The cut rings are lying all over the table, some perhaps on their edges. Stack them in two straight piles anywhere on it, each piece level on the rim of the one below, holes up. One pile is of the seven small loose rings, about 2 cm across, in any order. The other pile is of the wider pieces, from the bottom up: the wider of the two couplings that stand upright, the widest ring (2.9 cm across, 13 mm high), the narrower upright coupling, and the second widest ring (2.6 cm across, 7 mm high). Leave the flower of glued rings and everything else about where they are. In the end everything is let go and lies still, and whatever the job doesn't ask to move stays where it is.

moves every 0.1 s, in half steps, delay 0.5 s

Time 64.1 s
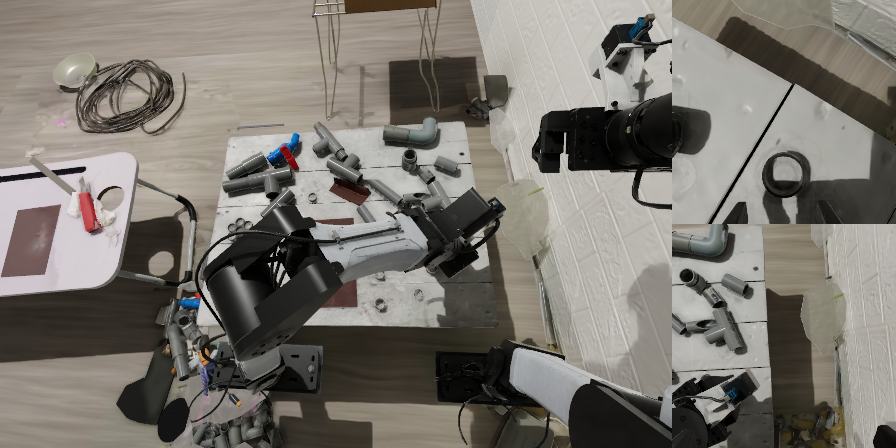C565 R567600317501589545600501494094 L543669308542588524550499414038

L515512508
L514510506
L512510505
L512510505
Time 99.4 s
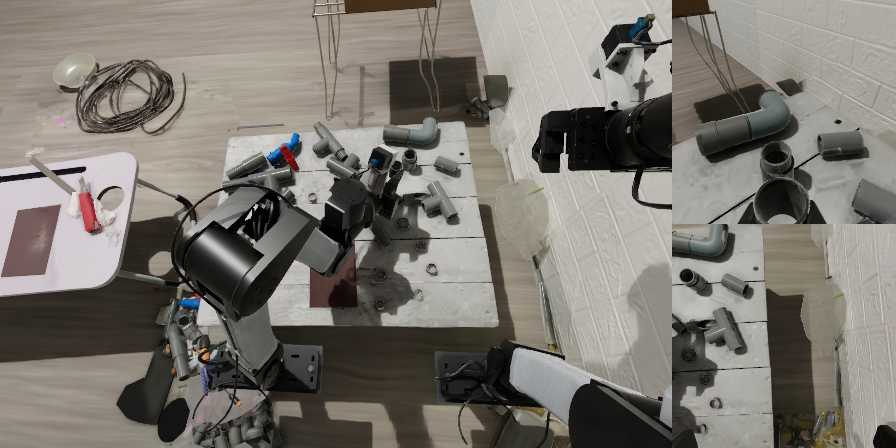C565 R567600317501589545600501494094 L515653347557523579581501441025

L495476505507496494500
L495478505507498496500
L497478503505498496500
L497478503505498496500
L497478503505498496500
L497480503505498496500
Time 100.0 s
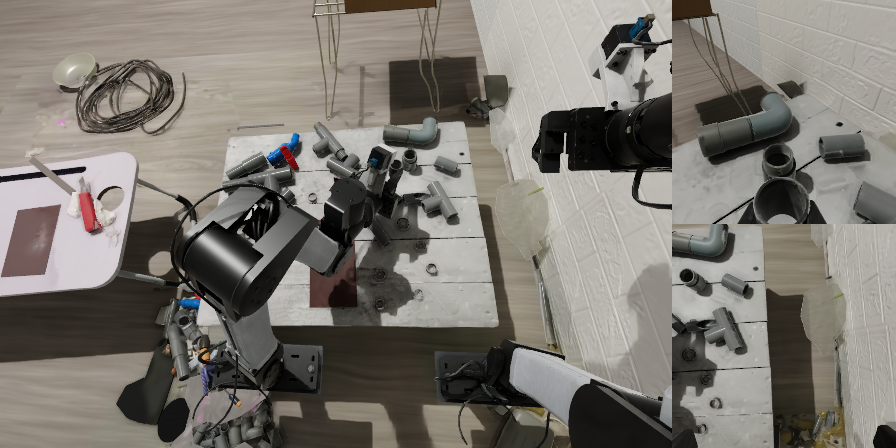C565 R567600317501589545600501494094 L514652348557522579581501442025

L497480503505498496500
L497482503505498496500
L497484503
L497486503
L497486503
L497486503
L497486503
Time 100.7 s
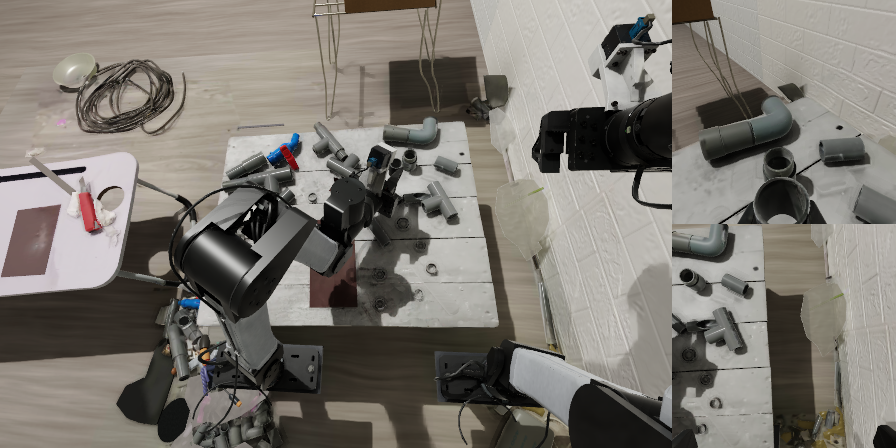C565 R567600317501589545600501494094 L514651348557521580581501442025

L497486503
L497486503
L497488503
L497488503
L497488503
L497488503
L497488503
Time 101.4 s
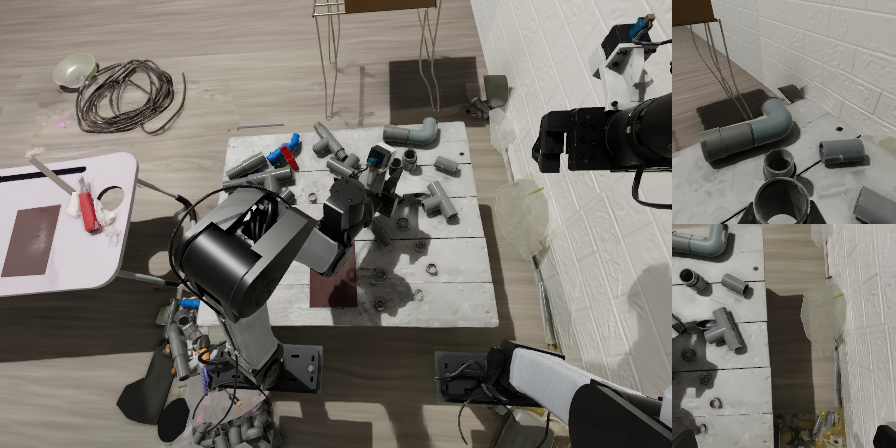C565 R567600317501589545600501494094 L514651348557521580581501442025

L499490502
L499492502
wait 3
L503498503
L506498507
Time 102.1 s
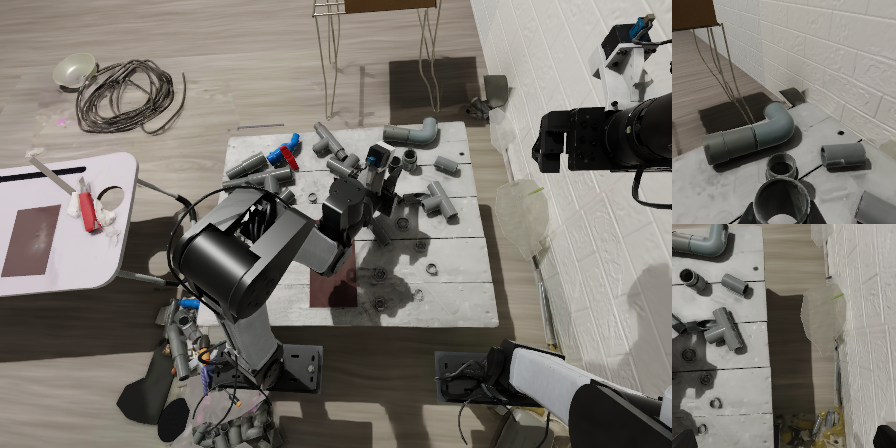C565 R567600317501589545600501494094 L514650348556519580582501442025

L511500516
L515500523
L521500531
L522510533
L522526533493500504500
L522536533489500505500
L522538533490500507500
L522538533490500507500
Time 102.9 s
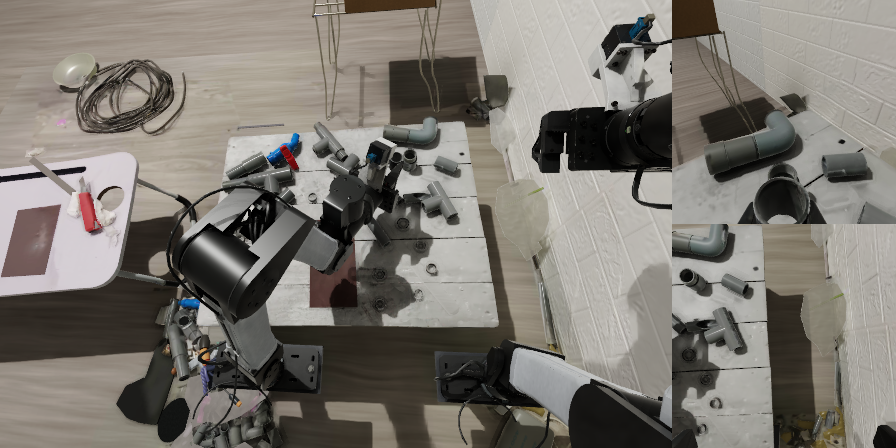C565 R567600317501589545600501494094 L515647350556516581582501443025

L521536531490500507500
L521538529490500507500
L518540528490500507500
L518544526490500507500
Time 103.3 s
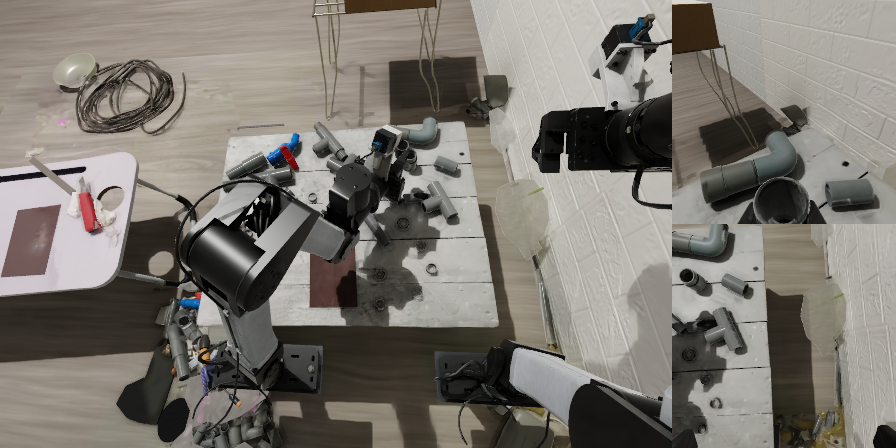C565 R567600317501589545600501494094 L518645355557514581582501443025

L515546523490500507500
L514546519491500505500
L511546516491500505500
L510546512491500505500
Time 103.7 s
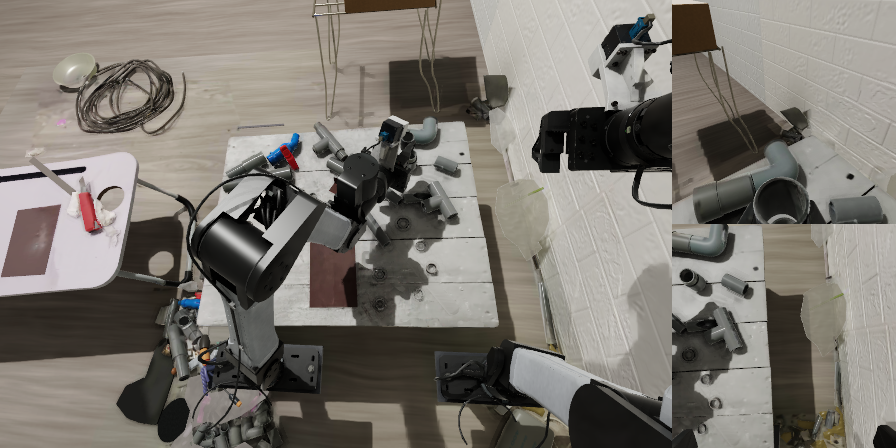C565 R567600317501589545600501494094 L521645359556514581582501443025

L507542510493500504500
L507540509495500504500
L506538507
L506536507
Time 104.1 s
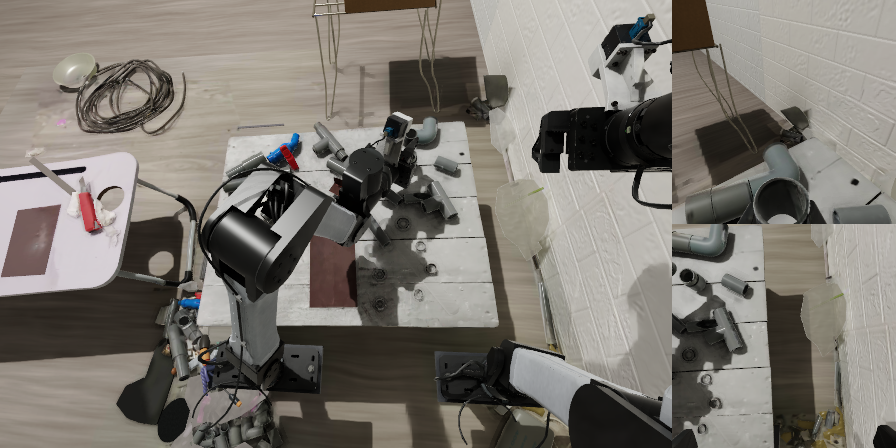C565 R567600317501589545600501494094 L523647362556515581582501443025

L506532507
L506530507
L506530507
L506528507
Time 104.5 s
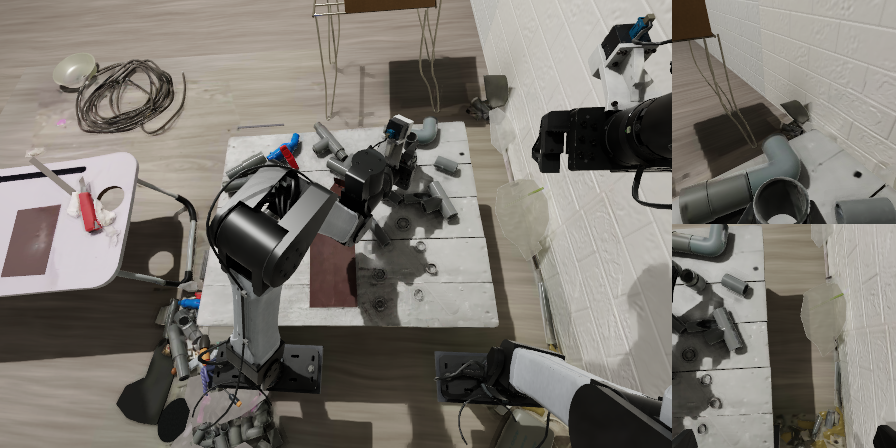C565 R567600317501589545600501494094 L523650363556517581582500443025

L506528507
L506528507
L506526507
L506526507
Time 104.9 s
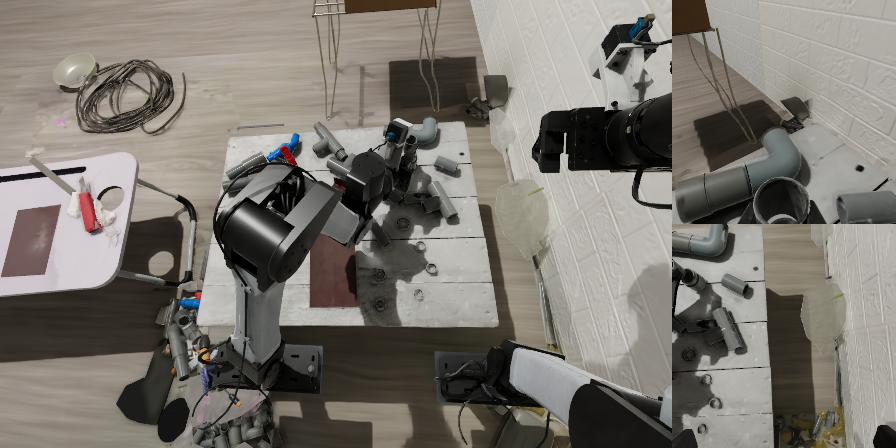C565 R567600317501589545600501494094 L523652363556518581582500443025

L506524507
L505524505
L505522505
L505522505
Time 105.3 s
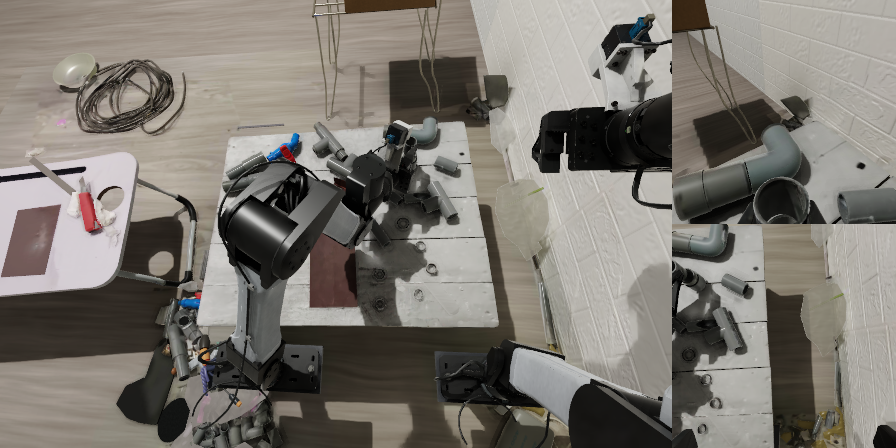C565 R567600317501589545600501494094 L523654363556518581582500443025

L505522505
L505524505
L505524505
L505524505
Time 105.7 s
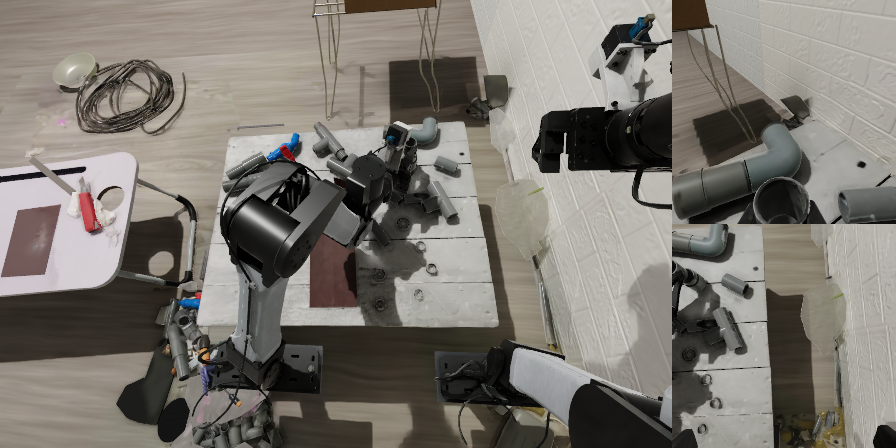C565 R567600317501589545600501494094 L523654363556517581582500443025

L505524505
L505524505
L504520505
L503510503
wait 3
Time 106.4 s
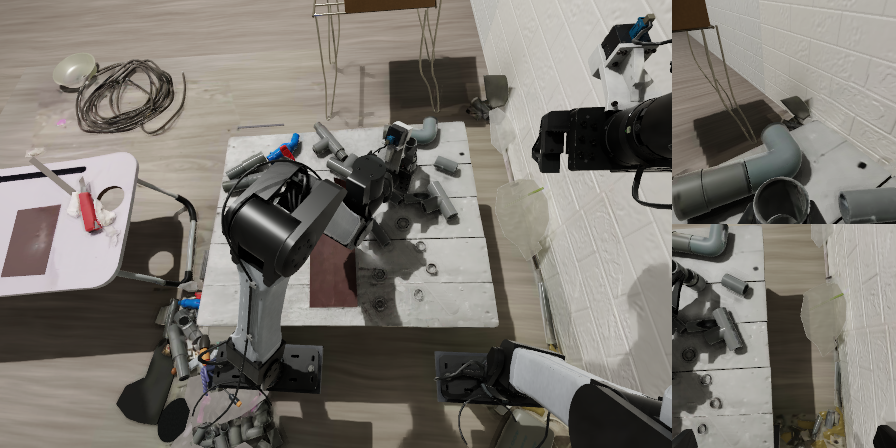C565 R567600317501589545600501494094 L523654363556517581582501443025

hold
hold
L499504498
L499504498
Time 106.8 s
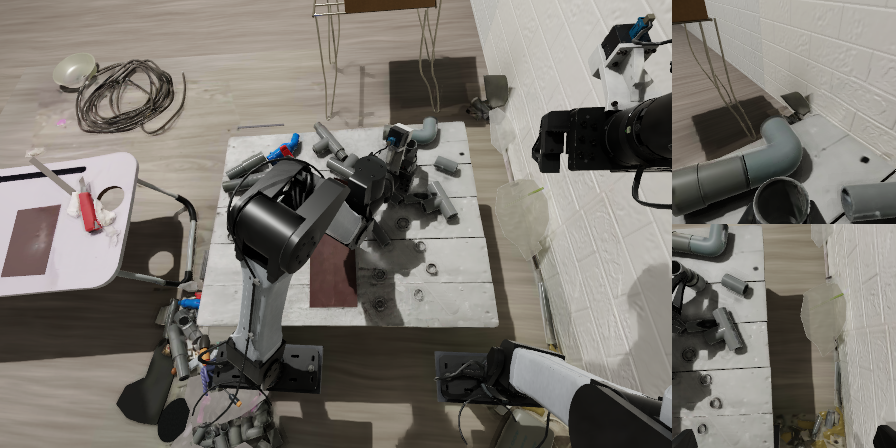C565 R567600317501589545600501494094 L524657363556518581582500443025

L501506498
L501508498
L501508498
L501506498
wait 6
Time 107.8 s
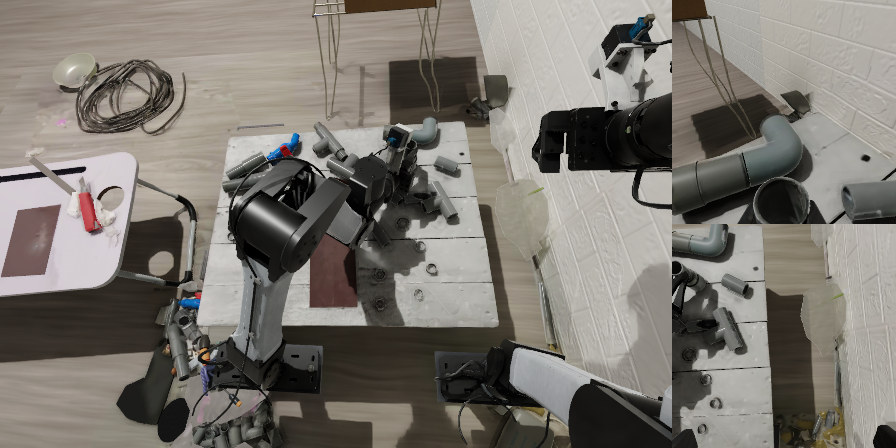C565 R567600317501589545600501494094 L524658363556519581582500443025

L500500500500500500517
L500498500500500500517
L500500500500500500510
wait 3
L499492496
L496484493
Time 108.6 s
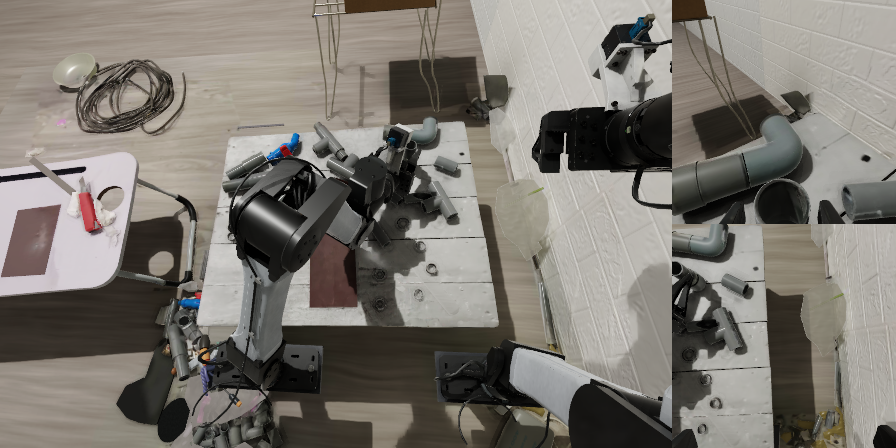C565 R567600317501589545600501494094 L524658363556519581582500443041

L490474486
L486464479
L478454465
L472446460
L462450446
L457456437
L464468438493502504500
L472476446490502507500
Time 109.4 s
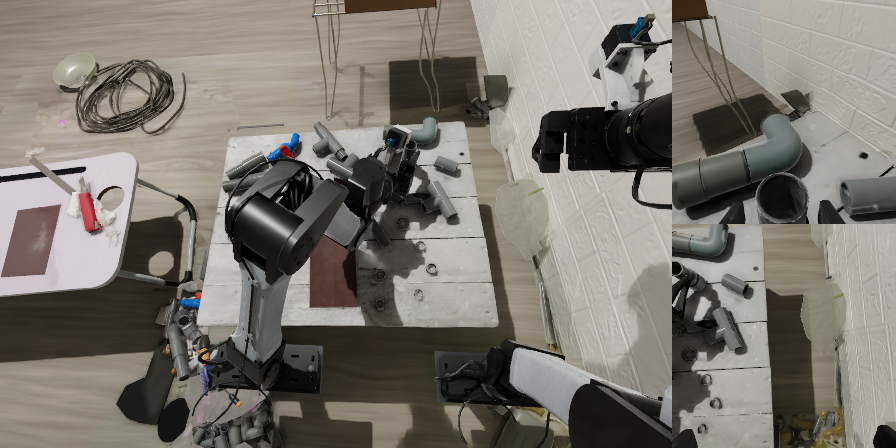C565 R567600317501589545600501494094 L523656362556519581582500443041

L483488455484504511500
L486502458481504514500
L491516461477506515500
L493524460476506517500
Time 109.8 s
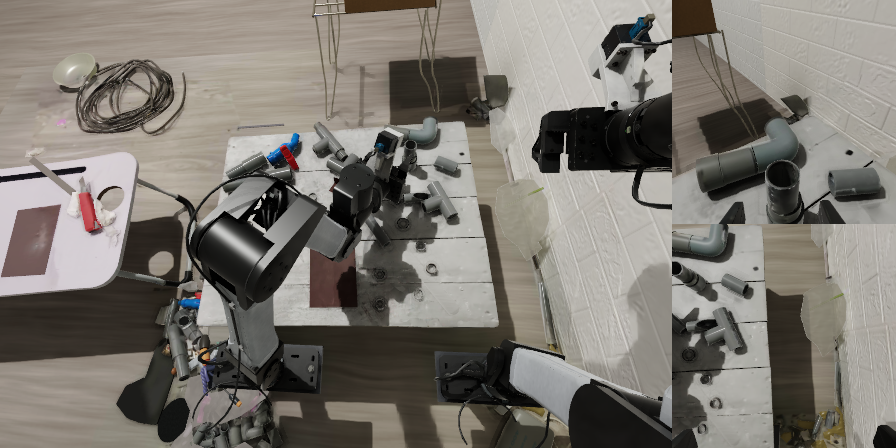C565 R567600317501589545600501494094 L517649354556518581582501443041

L495526460474506518500
L495522460474506518500
L497518461476508517500
L498514463476508517500
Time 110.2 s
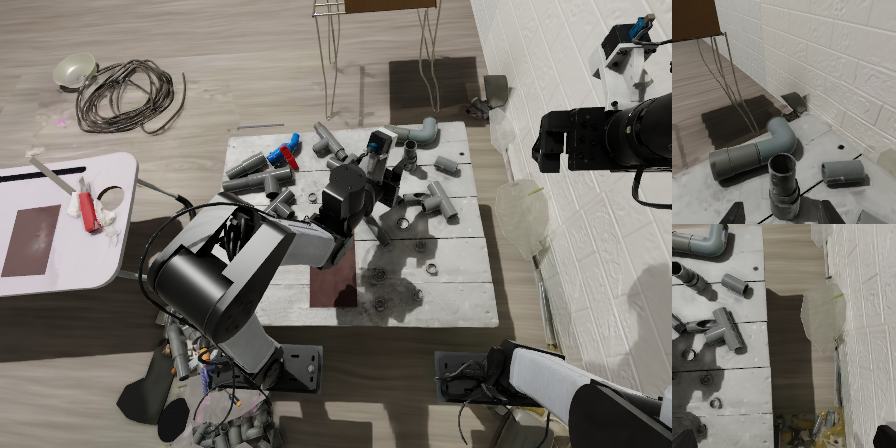C565 R567600317501589545600501494094 L514643349556521580582500443041

L501508466478508517500
L502506464478508517500
L502504464478508517500
L502506462478508517500
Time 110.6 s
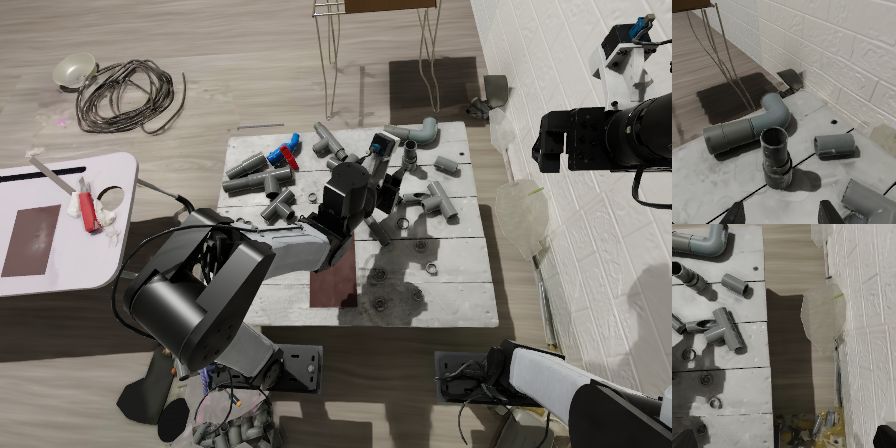C565 R567600317501589545600501494094 L514645346555532577581500442041

L500508463478508517500
L499508461478508517500
L499508461476508519500
L499508461476510519500
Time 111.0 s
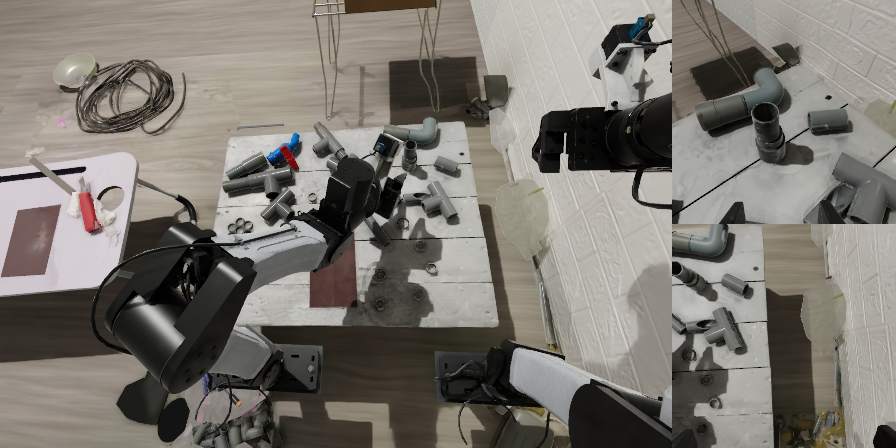C565 R567600317501589545600501494094 L513647342553545572580500440041

L499506461478510519500
L497508459478508519500
L498510457478510519500
L497508459478508519500
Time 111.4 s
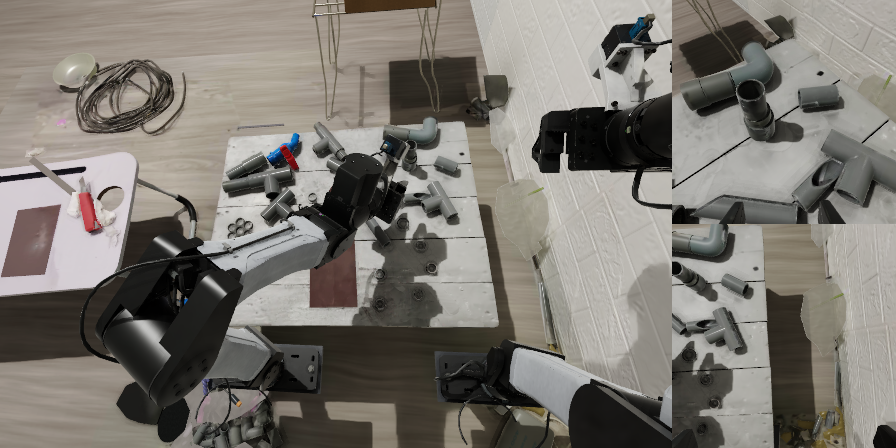C565 R567600317501589545600501494094 L514649338551555566579500438041

L495510462478508519500
L495514462478508519500
L495522460476508519500
L493530460477508521500
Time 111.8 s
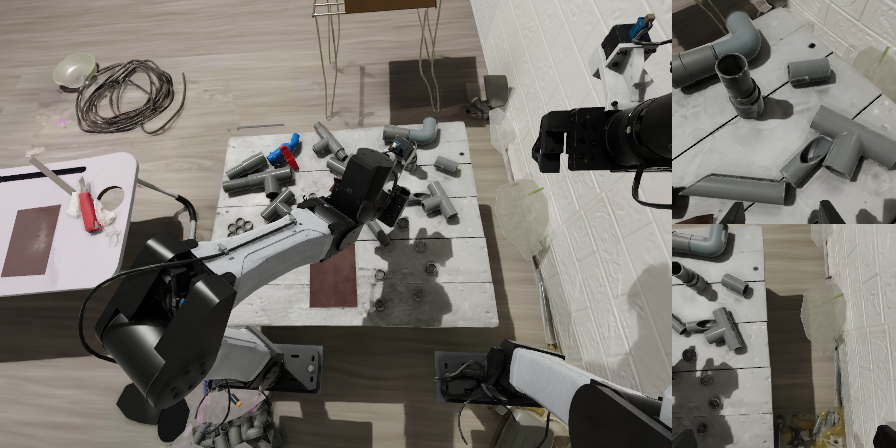C565 R567600317501589545600501494094 L515651335548566558577500436041

L492536458475508522500
L492538458475508522500
L494544458477508521500
L495544460478508519500
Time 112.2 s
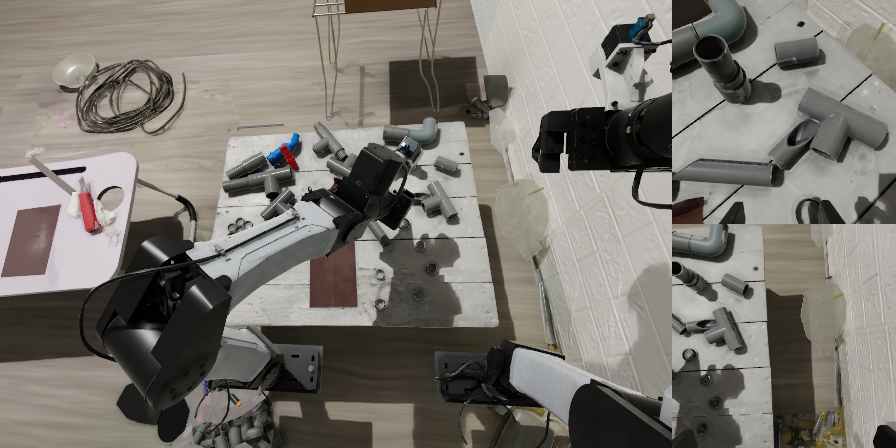C565 R567600317501589545600501494094 L516651332545573552576500435041

L492536465483506515500
L492530471487504512500
L493524477490504509500
L494524479491504507500
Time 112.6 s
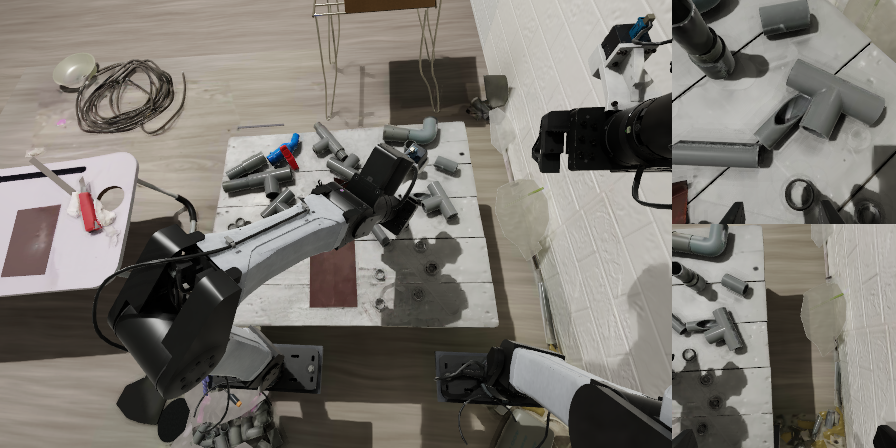C565 R567600317501589545600501494094 L516655328540581544574500433041

L493522481493502506500
L493520481493502504500
L493524481495502504500
L493524481495502504500
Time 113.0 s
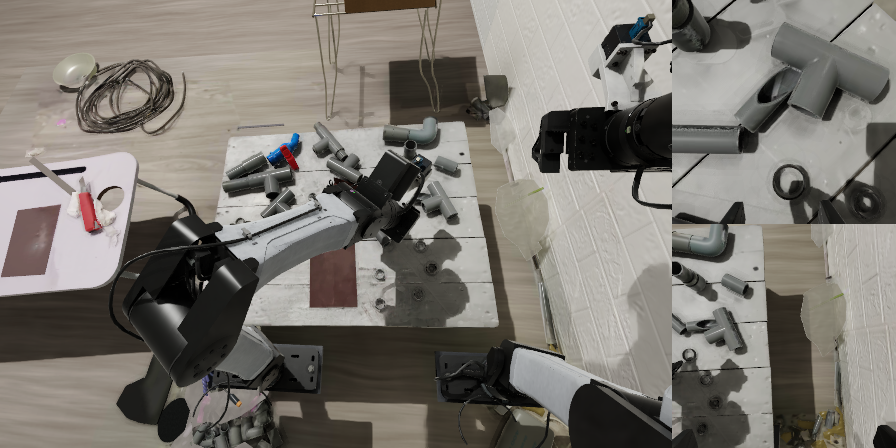C565 R567600317501589545600501494094 L516660325536585538572500431041

L491524482493502504500
L491522482493502504500
L491520484495502504500
L491518482495502504500
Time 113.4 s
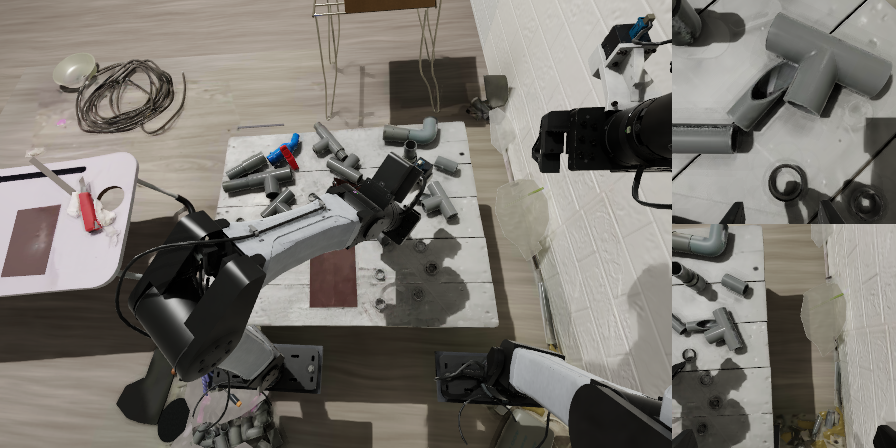C565 R567600317501589545600501494094 L517662325536586537572500431041

L491518482495502504500
L491516482493502504500
L491516482493502504500
L490514480493502504500
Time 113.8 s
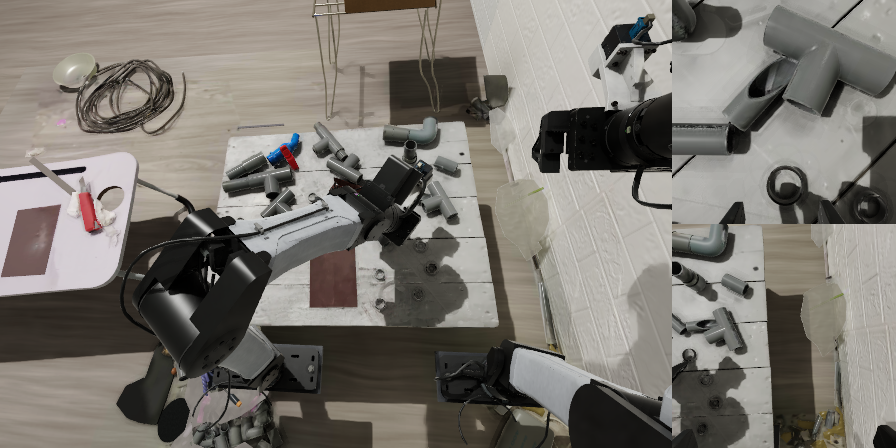C565 R567600317501589545600501494094 L517664324535586537572500431041

L491512482495502504500
L491512482495502504500
L491512482495502504500
L488512480493502506500
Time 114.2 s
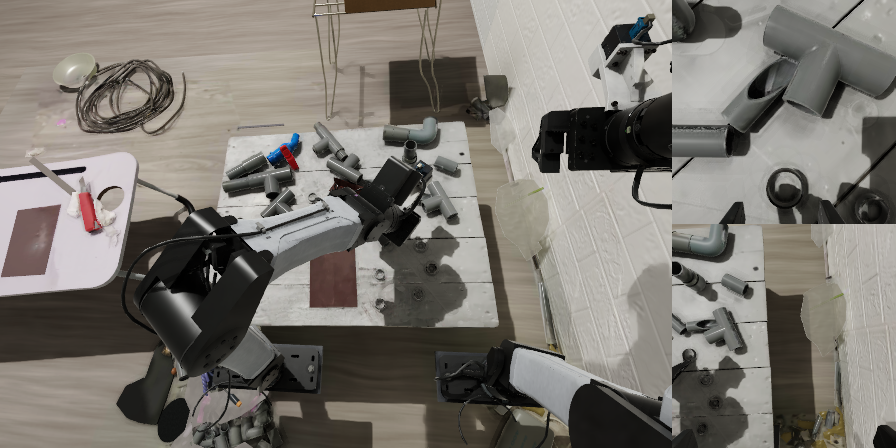C565 R567600317501589545600501494094 L517664325536586537572500431041

L488512480493502506500
L491512482493502504500
L489512482493502504500
L489510482493502504500
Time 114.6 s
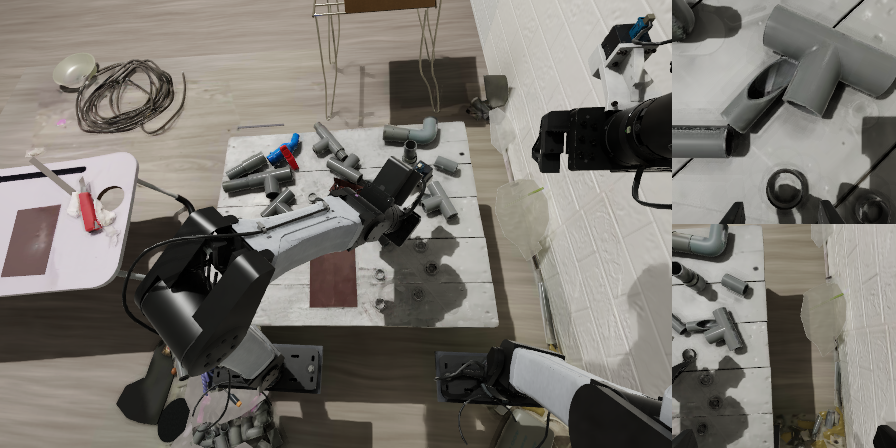C565 R567600317501589545600501494094 L517664325536586537572500431041

L489510482495502505500
L487510485495500505500
L489510484495502505500
L489508484495502504500
L489508484495502504500
L489508484495502504500
L490508486495502504500
L490506486495502504500
L490506488
L493504490
L493504490
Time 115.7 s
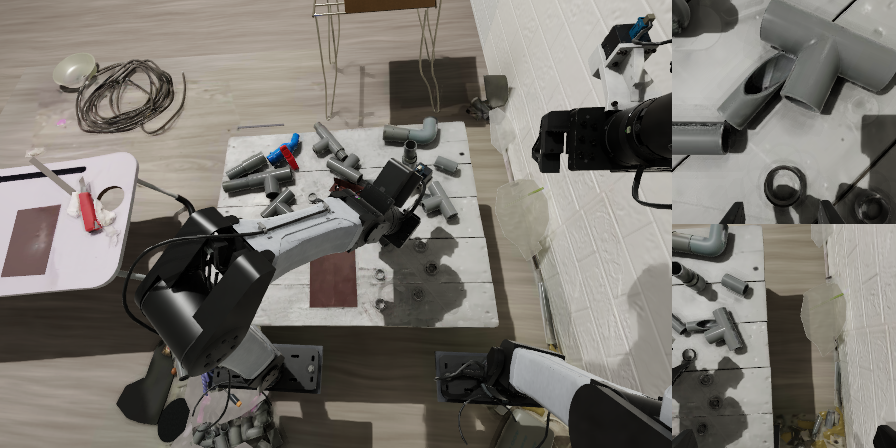C565 R567600317501589545600501494094 L517665324536586536572500430041

L491504490
L491504490
L491504490
L491504490
L491504490
L493504490
L495502491
L496500495
L499498496
L499496498
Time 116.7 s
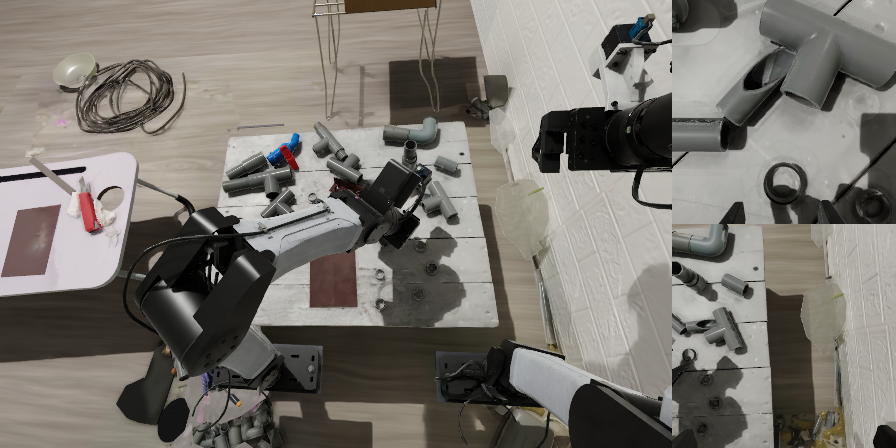C565 R567600317501589545600501494094 L516666323535587536572500430041

L501496498
L499496498
L501496498
L499496498
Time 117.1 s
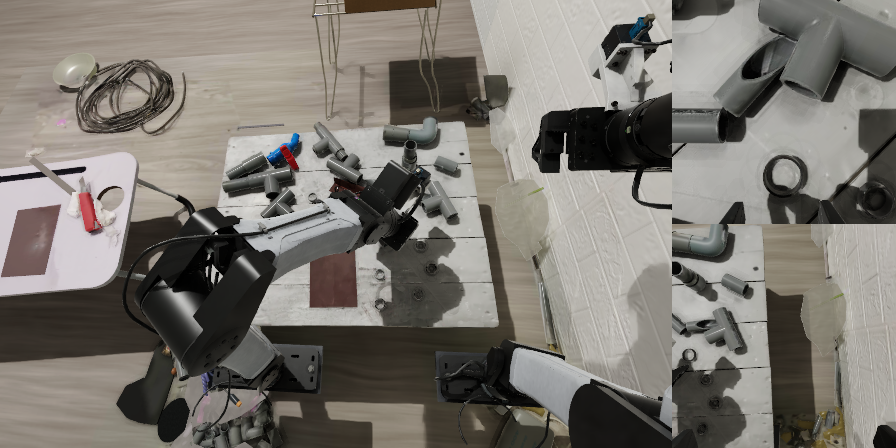C565 R567600317501589545600501494094 L515667323534588534572500430041

L499496498
L499496498
L501496498
L502502501
L505506503
L508512506
L510520507
L513524511
L513524511
L513516511
L514512513
L514512513
L514514513
L513512511
L513506511
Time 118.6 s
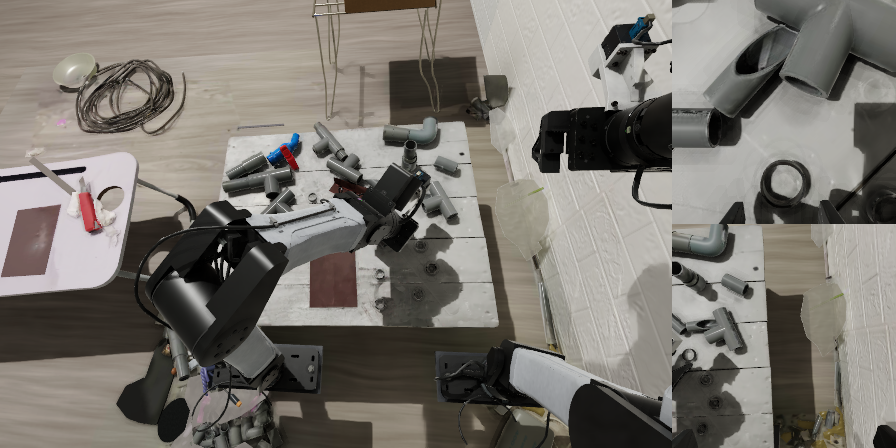C565 R567600317501589545600501494094 L516670323533588533572500430041

L511502509
L511500509
L510502507
L510502507
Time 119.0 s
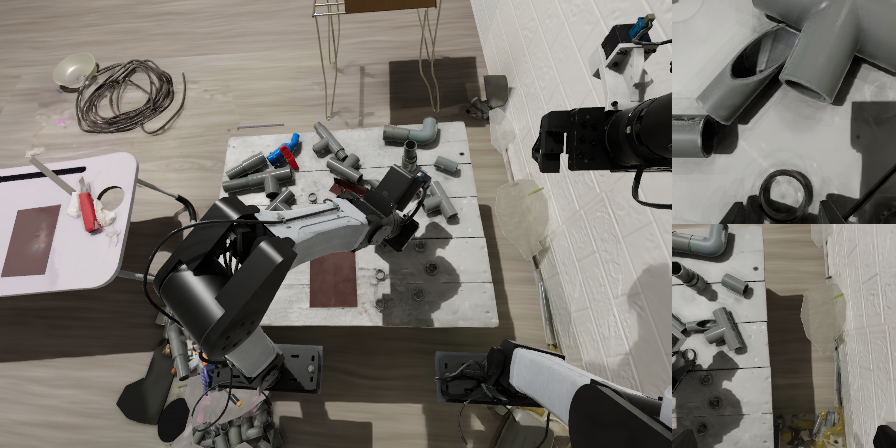C565 R567600317501589545600501494094 L516672324533588533572500430041

L510502507
L508502508
L508502508
L510502507
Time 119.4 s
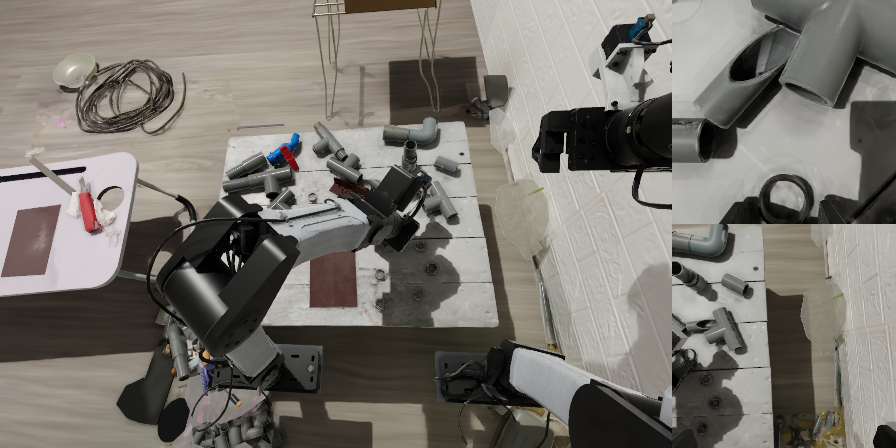C565 R567600317501589545600501494094 L517672324533588534572500430041

L510502506
L510502507
L508502508
L508502508
L508502508
L510502506
L510502506
L508500506
L508500506
L508500506
L508500506
L508500506
L508500506
L505500505
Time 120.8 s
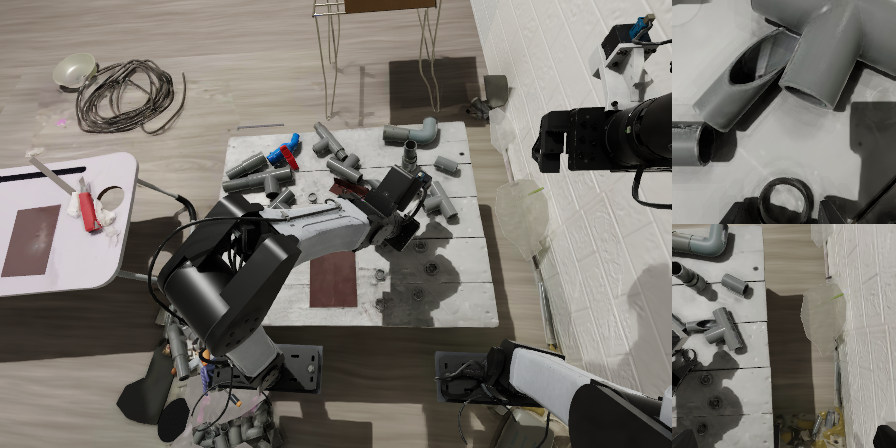C565 R567600317501589545600501494094 L517672324533588534572500430041

L505500503
hold
hold
hold
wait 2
